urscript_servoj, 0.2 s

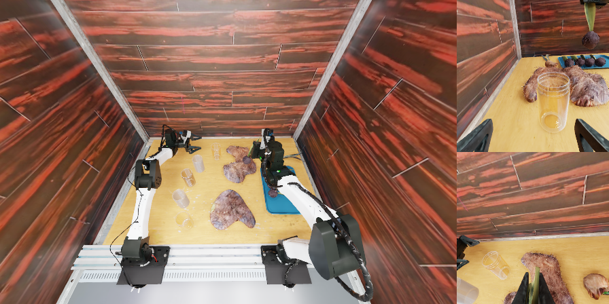R joints 13 79 54 12 -1 14, 443 -203 275, 94 23 -24, 17 -96 -24, 9. L joints -2 158 128 17 84 19, 591 123 125, 8 -100 -3, -99 -8 -9, 83. Camera -46 -66 797, 64 0 -77, -1 -100 -1
servoj([0.2237, 1.3841, 0.9361, 0.2146, -0.0162, 0.2486]) # right
rq_move(231) # right
servoj([-0.0329, 2.7656, 2.2262, 0.2925, 1.4576, 0.3353]) # left
rq_move(25) # left

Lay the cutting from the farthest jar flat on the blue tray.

servoj([0.0685, 1.2362, 0.8796, -0.1543, -0.0246, 0.5596]) # right
rq_move(255) # right
servoj([-0.0333, 2.7786, 2.2357, 0.2786, 1.4532, 0.3476]) # left
rq_move(23) # left
